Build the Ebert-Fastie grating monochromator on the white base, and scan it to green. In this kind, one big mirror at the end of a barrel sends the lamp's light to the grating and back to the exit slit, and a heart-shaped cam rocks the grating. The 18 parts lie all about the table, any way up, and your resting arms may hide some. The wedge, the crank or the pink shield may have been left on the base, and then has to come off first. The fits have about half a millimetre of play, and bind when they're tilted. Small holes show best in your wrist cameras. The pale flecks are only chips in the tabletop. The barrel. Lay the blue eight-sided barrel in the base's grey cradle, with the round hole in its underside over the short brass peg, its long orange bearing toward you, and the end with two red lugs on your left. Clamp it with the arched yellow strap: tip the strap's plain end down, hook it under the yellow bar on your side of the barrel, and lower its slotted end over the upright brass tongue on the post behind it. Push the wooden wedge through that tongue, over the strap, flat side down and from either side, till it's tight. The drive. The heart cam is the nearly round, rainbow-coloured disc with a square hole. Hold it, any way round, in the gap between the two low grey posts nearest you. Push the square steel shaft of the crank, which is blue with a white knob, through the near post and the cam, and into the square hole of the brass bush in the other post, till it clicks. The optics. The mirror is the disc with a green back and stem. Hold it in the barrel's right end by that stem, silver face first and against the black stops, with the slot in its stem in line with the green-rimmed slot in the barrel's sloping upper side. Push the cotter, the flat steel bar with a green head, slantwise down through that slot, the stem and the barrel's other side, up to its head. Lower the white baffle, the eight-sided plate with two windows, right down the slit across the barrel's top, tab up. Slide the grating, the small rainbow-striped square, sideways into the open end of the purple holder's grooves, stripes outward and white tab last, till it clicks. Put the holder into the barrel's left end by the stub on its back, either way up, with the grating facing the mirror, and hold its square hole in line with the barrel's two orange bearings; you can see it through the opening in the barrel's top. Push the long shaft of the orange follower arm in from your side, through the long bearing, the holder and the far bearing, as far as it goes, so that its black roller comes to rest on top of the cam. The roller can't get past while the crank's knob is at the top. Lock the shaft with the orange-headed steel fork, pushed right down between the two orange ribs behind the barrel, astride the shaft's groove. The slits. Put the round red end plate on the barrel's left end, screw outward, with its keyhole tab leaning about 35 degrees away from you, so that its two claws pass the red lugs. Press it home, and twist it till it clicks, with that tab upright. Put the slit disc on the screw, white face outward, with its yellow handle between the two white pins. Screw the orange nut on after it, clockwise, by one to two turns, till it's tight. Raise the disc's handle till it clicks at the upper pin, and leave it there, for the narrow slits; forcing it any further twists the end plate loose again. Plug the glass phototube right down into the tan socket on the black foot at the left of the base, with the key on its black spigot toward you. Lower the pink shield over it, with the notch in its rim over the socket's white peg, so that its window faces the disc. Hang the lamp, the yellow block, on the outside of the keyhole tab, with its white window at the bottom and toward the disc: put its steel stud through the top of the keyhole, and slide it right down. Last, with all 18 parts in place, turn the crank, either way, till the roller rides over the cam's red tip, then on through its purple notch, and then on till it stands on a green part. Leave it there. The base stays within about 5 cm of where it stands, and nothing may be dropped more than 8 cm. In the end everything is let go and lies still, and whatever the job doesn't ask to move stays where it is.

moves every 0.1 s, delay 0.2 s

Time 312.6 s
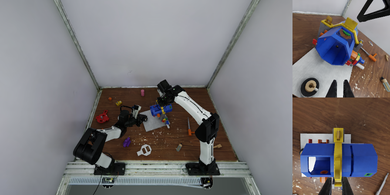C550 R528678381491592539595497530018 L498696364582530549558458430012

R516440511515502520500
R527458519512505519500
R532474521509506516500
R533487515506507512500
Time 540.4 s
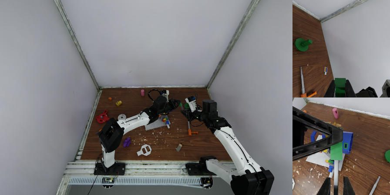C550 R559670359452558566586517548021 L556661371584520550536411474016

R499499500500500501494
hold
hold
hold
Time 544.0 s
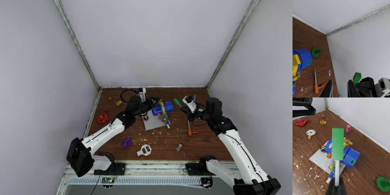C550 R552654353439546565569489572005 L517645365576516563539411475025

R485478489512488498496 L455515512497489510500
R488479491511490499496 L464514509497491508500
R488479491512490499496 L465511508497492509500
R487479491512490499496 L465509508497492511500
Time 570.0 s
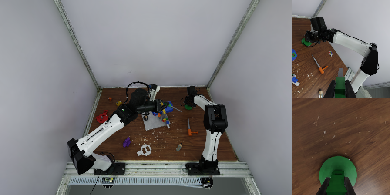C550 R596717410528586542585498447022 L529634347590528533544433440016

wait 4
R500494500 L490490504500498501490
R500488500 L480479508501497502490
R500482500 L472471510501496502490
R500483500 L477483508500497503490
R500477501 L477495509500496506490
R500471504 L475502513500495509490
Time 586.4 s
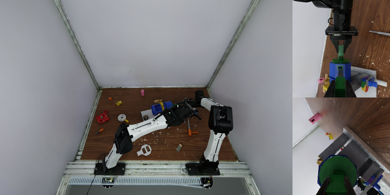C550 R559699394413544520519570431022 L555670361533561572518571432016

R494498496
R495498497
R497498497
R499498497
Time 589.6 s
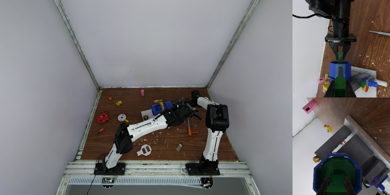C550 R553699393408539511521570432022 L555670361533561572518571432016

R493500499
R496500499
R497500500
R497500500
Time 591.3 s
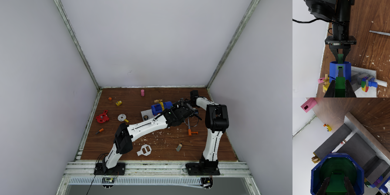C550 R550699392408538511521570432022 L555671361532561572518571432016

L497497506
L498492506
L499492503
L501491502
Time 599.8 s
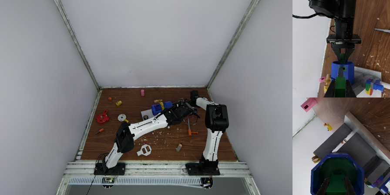C550 R550699392408537510520570431022 L554672365530560575519573434016

L500502500
L499506499498500501490
L499508498
L498510497497501502490
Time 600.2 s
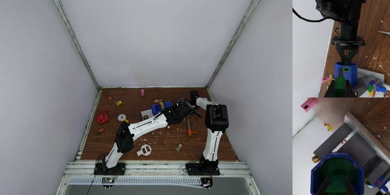C550 R550699392408537510520570431022 L554669365531557576521574436016

L499510497497501502490
L499510497497501502490
L499510497497501502490
L499510497497501502490
L499510497497501502490
L499510497498501502490
L499509498
L498508498
L499506499
L499506499
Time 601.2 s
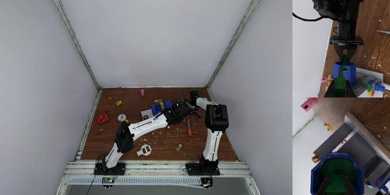C550 R550699392408537510520570431022 L554670365531558575520573435016

L499504499
L499504499
L499504499
L499504499
L499504499
L500503499
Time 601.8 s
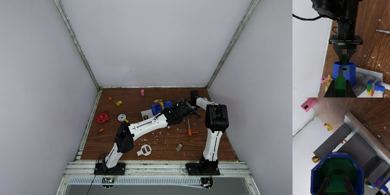C550 R550699392408537510520570431022 L554671365530559575519573435016

hold
L500500496
L500499493499500501490
L500498491498501501490
L499497490
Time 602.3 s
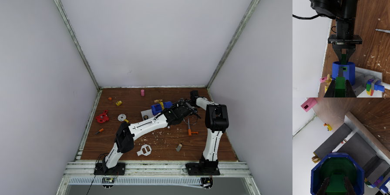C550 R550699392408537510520570431022 L554672365530559575519573434016

L500495491
L500494492
L501493493
L500495496
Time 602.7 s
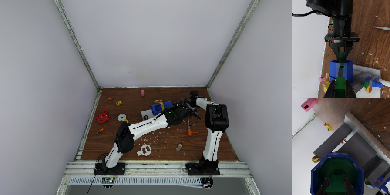C550 R550699392408537510520570431022 L553673364529561574517573433016

L500498499
hold
hold
hold
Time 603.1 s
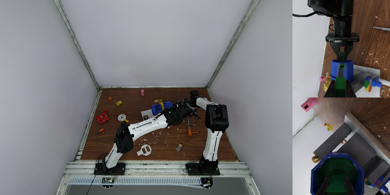C550 R550699392408537510520570431022 L553672363529561574517572433016

L501499499
L501498500
L501497500
L502497500
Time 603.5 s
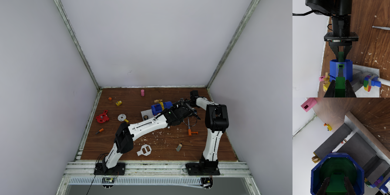C550 R550699392408537510520570431022 L553673363529561573517572433016

L502497500
L502497500
L501497500
L501497500
L501497501
L501497501
L501497501
L502498500
L502498500
L501498500
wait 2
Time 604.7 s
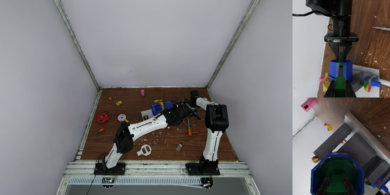C550 R550699392408537510520570431022 L553673363530561573517572433016

hold
hold
hold
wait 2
L500501502
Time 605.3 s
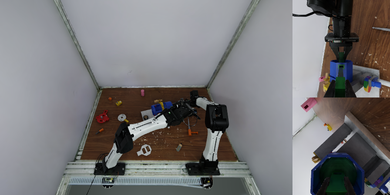C550 R550699392408537510520570431022 L553672363530561574518572433016

L500503503
L499504504
L500505503
L499505504
L499504506
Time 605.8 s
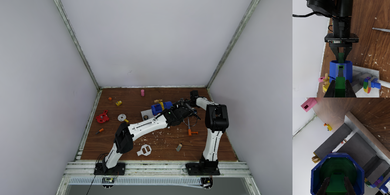C550 R550699392408537510520570431022 L553673363530561573518572433016

L498502506
L498502505
L499502503
L499502502
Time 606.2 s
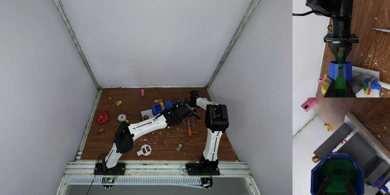C550 R550699392408537510520570431022 L553674364531560573519572433016

L499501502
L499501502
L499501502
L499502502
L499501502
L499501502
L499501502
L499501502
L499501502
L498504505
L498506508
L497509510
L497511510
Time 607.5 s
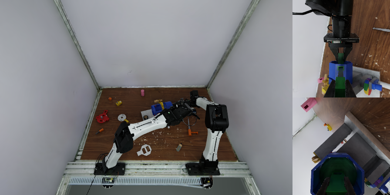C550 R550699392408537510520570431022 L553674364531561573519572433016

L497512511
L497512511
L497512510
L497512510
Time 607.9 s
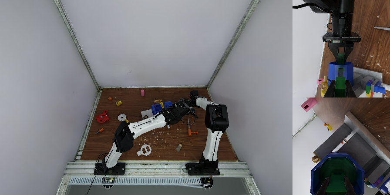C550 R550699392408537510520570431022 L553676367531561573519571433016

L497510509
L497510509
L497511509
L497511509
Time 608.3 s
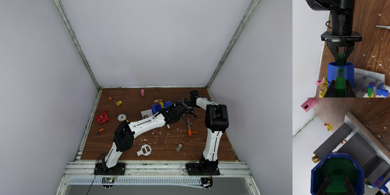C550 R550699392408537510520570431022 L552678369532561573519571432016

L498509508
L498508506
L499507505
L499507505
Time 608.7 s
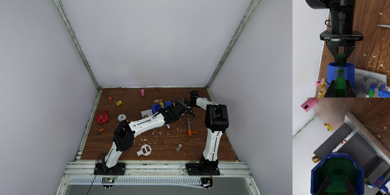C550 R550699392408537510520570431022 L552680370532561573518571432016

L499506505
L499506505
L499506505
L499506505
L499506505
L499506505
L499506505
L499506505
L499505504
L499505504
L499505504
L499505504
L499505504
L499505504
L499504503
L499503502
hold
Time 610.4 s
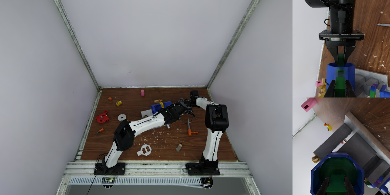C550 R550699392408537510520570431022 L551681371532561573518571432016

hold
hold
R500500500500500500514
R500500500500500500510
R500500500500500500507
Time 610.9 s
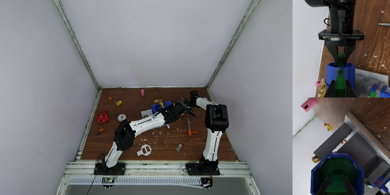C550 R550699392408537510520570431023 L551681371531561573518572433016

R506503503500502498500
R511505505500504497500
R510505505500503497500
R509505504500503497500
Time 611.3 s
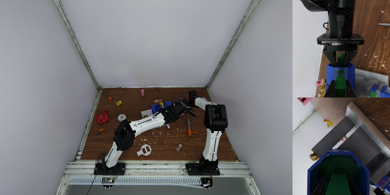C550 R547698391406534507521570432032 L551681372531561573518572433016

R509505504500503497500
R509505504500503497500
R509505504500503497500
R509505504500503497500
R508505504500503497500
R507505503500503497500
R504504502500502497500
R502504501
R502504500
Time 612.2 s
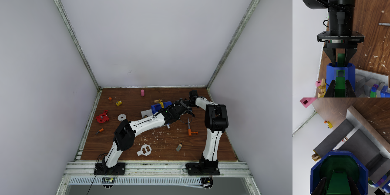C550 R549698392407535509520570432032 L551681372531561573518572433016

R502504500
R502504500
R502504500
R502504500
R502503500
R501502500
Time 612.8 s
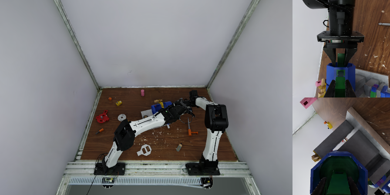C550 R549698392407535509520570432032 L551681372531561573518572433016

hold
hold
L500502502
L499504504
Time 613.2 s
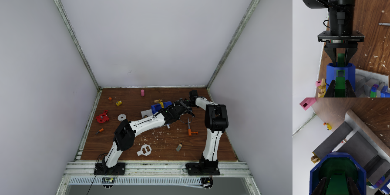C550 R549699392407537509521570432032 L551681372531561573518572433016

L499506506
L498507507
L498508508
L498509509
L497509510
L497511512
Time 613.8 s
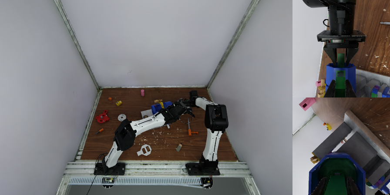C550 R549699392408537509521569431032 L551682372530560574518573434016

L497513513
L496513514
L496513514
L497513513
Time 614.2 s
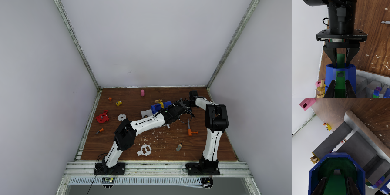C550 R549699392408537509521570431032 L551684374530560574518573434016

L497513513
L497513512
L496513513
L496515514
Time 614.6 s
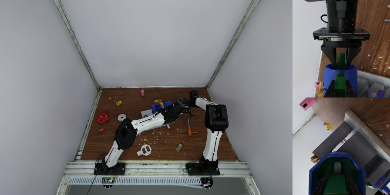C550 R549699392408537509521570431032 L550686376530560574519573434016

L496514514
L496514513
L497513513
L497511511
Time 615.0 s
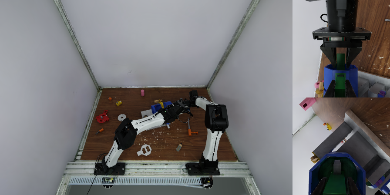C550 R549699392408537509521570431032 L550686376530560574519573434016

L498508508
L498507506
L498507506
L498507506
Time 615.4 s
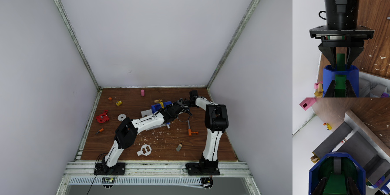C550 R549699392408537509521570431032 L550688378530560574519573434016

L498507506
L498507506
L498506506
L499505504
L500504503
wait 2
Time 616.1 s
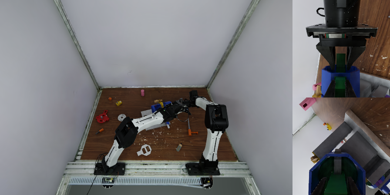C550 R549699392408537509521570431032 L549689379531561573518572433016

hold
L500500499500501500514
L500500499500501500510
L500501499500501500507
L506500493499502499500
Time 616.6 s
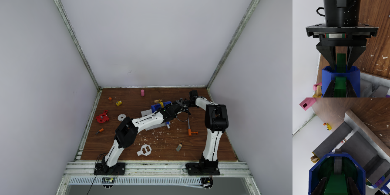C550 R549699392408537509521570431032 L548689380530560574518573434022

L509497492499503498500
L510497491499503498500
L510497491499503497500
L510497491499503497500
